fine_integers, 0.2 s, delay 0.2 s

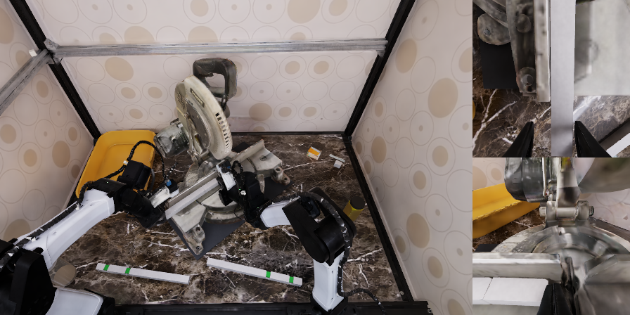R 412 -7 110, 72 61 -33, 64 -77 -1, 0. L 278 185 116, 22 -25 -94, -77 -64 -1, 44. Camera -129 -65 882, 64 0 -77, -1 -100 -1
41212,-671,10960,-21464,-7722,-15165,0,27824,18478,11562,26926,-12669,4673,4368

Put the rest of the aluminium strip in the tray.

41164,-648,10752,-21553,-7695,-15118,0,27140,18445,10715,27019,-12701,4224,4359
